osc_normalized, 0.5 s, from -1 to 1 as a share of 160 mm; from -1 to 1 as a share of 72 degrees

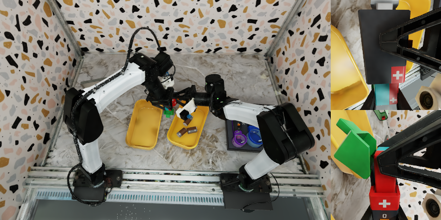R 322 -16 156, 27 90 -34, 28 26 92, 27. L 263 17 172, -14 -37 -92, -24 -89 40, 27. Camera -136 0 842, 50 3 -87, 3 -100 -2

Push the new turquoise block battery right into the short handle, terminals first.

[-0.024, 0.011, 0.003, 0.007, 0.007, 0.017, 0.72, 0.084, -0.030, -0.007, -0.009, -0.019, 0.005, 0.74]
